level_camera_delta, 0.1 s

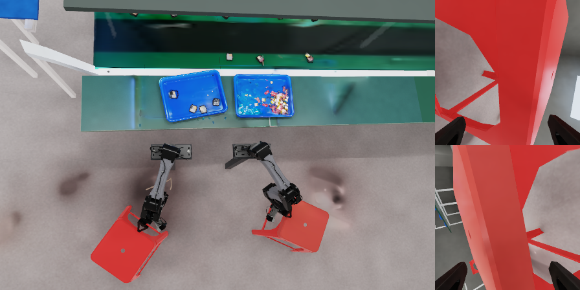R 697 1822 -81, 61 57 -56, -41 82 39, 92. L -181 1830 -149, -48 54 -69, -30 -84 -45, 92. Camera 1511, 14 97 19, 99 -14 0

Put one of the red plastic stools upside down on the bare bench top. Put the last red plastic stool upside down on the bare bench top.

R515513493501493502500 L480506481495501504500
